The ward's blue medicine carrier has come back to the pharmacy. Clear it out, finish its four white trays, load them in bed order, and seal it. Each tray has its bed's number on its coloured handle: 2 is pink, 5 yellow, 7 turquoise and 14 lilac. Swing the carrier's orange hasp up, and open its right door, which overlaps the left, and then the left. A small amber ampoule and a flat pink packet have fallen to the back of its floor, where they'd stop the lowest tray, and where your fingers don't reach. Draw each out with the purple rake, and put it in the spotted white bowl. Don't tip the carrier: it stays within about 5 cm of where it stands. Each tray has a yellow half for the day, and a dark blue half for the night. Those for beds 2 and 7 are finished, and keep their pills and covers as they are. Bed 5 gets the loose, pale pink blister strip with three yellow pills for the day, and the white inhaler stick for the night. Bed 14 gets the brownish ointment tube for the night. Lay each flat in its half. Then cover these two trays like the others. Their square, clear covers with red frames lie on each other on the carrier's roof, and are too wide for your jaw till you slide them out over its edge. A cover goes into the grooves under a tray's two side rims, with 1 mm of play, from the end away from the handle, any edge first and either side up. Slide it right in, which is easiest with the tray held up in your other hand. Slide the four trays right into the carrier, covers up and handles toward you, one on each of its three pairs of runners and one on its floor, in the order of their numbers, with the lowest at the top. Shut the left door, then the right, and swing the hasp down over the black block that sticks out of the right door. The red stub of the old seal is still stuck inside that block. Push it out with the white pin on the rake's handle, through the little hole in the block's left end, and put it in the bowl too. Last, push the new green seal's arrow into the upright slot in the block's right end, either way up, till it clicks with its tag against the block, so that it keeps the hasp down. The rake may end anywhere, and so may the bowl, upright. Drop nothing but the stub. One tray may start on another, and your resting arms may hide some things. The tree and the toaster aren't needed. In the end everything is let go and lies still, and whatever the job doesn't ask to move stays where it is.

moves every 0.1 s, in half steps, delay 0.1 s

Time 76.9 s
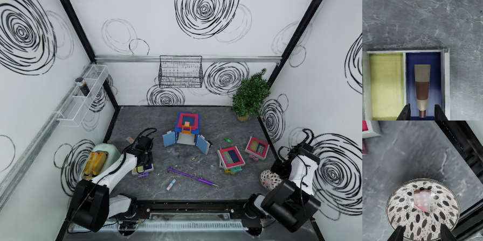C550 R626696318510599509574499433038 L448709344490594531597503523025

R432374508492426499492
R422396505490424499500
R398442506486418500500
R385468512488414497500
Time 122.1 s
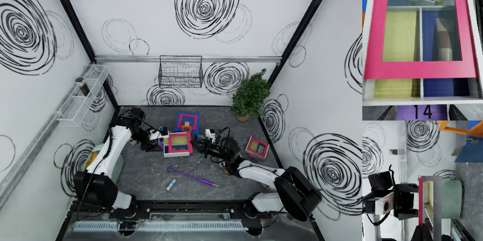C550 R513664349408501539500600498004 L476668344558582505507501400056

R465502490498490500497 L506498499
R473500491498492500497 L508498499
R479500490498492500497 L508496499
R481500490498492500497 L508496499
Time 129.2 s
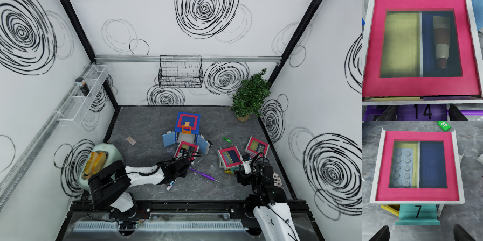C550 R583705326487573567598499521070 L504713340526577558593496463056

L464538500498488514490
L464538500498488514490
L464538500498488514490
L464538500498488514490
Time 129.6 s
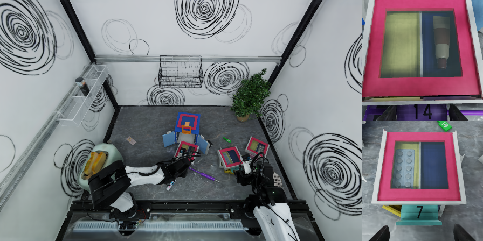C550 R582705326486573567598500521070 L504713340526577558593496463056

L464538500498488514490
R488492503500492502500 L470528498497490512490
R475482507504486504500 L475520495497494510490
R446460516509474509500 L483510494497496508490
R425436527516464512500 L489500493497500506490
R400406540524454519460 L489484489497500506490
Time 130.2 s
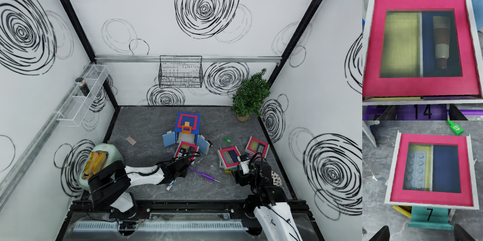C550 R577704326478573565595502530070 L503713339526578557593496463056

R385384550531450523460 L488470487499500506490
R364360556542440529460 L486444482501500506490
R350340560551432536469 L484420482505502507490
R352338558551432538479 L474394471511514507490
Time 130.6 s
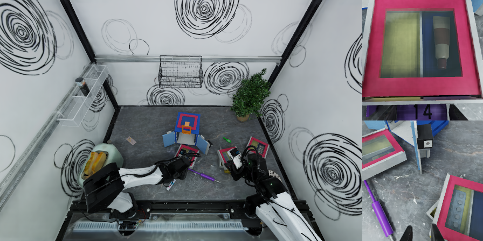C550 R559690332452562562582507557012 L502711333526583549591496459056

R353342552551432536500 L465380462513526507490
R360350545548432531500 L449372444513540509490
R368358540546434529500 L442368432512548513490
R389374535541446525500 L445364426513556511490
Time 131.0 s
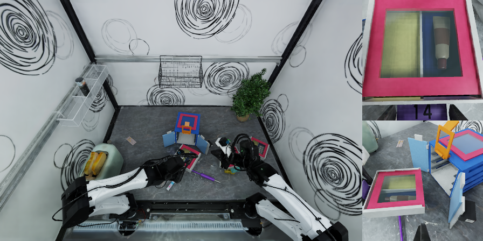C550 R537673339425543549558508581000 L498693324535583543583494444056

R407392531537456522500 L451364425513560509490
R422424525530470517500 L457384447515564506490
R431450528526480513500 L466402466517566504490
R440484523517488506500 L467430510520568502490
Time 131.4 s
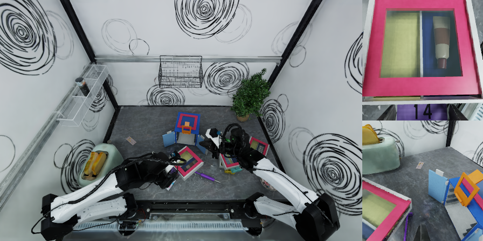C550 R523663344412531536539504592000 L491671311550581531561493421056

R450506522510494503500 L468444540522572499490
R468496518510498503500 L462460587524576497490
R484486520510502503500 L461466613526582495490
R496480519510504503500 L464482623522576497490
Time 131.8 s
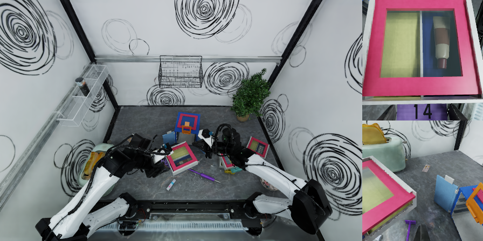C550 R515666345410530531534502594000 L482663321556580521540496409056

R498484516508504501500 L465490613520570498490
R498486514506504501500 L476492583520554498490
R498486514506504501500 L487492562520538498490
R497488512 L502512530514524498490
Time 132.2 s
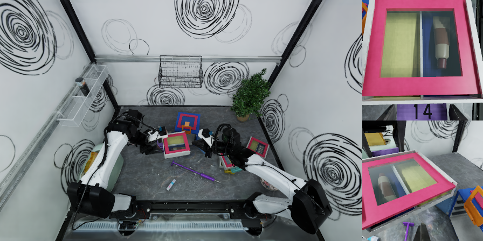C550 R515665346410529532534501594000 L476664340559580509518497402056

R499488510 L511530511506514499490
R499492506 L511528505502508500490
R500496502 L507522505
L505510507
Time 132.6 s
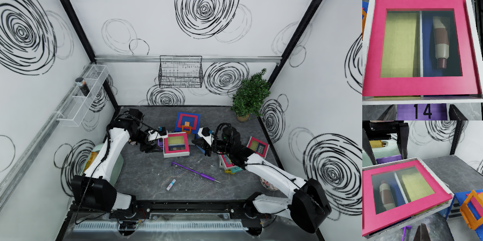C550 R515663347410528534536499593000 L476667343560580506510500400056

L505508507
L505510507
L505510505
L503510506
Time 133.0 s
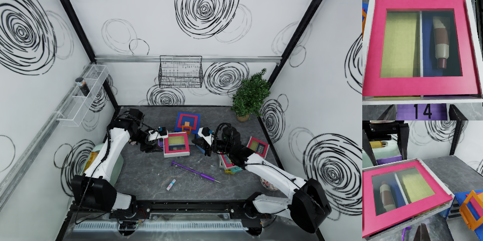C550 R515663347410528534536499593000 L476667343560580507509502400056

L500508504
L500504502
hold
hold
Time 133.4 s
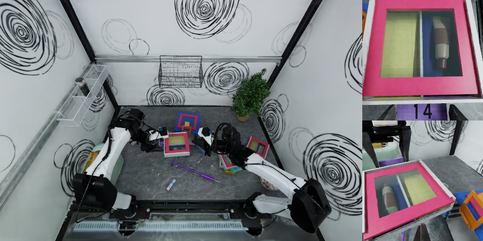C550 R515663347410528534536499593000 L476668344560580506508502400056

hold
R494508501498498498500
R488514501496496496500
R482514500496494496500
R478512499496494496500
R477504495498492498500
R477502495498492498500
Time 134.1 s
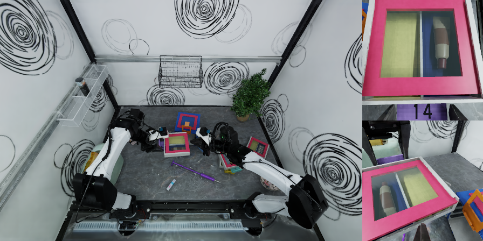C550 R513665348410530532534501594000 L476668344560580506508502400056

R479502494498494500500
R479502492498492500500
R485502492498494500500
R487500493
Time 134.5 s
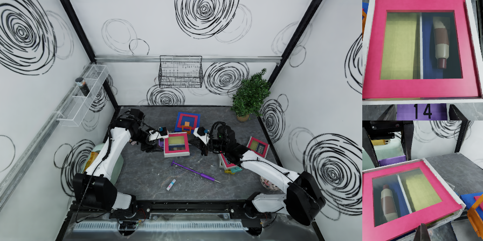C550 R510666348410530530532501595000 L476668344560580506508502400056

R491498493
R491498493
R491498493
R491498493
R491498493
R491498493
R493496495
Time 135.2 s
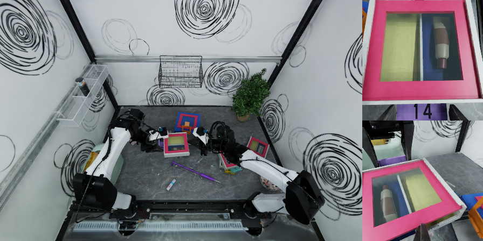C550 R510666348410531530532502595000 L476668344560580506509501400056

R495496495
R495494495
R495494495 L502498502
R514500496500496500500
R534504498 L502498502
R556516497497500492540 L504498502
R574532497492504487540 L502498502
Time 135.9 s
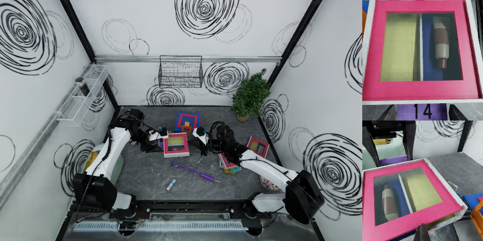C550 R510666347409531528530502595008 L476668344560580506508501400056

R579562487487510471525
R576592475481514460500
R575630453475516443500 L496502500
R582654442471522429500 L496502500
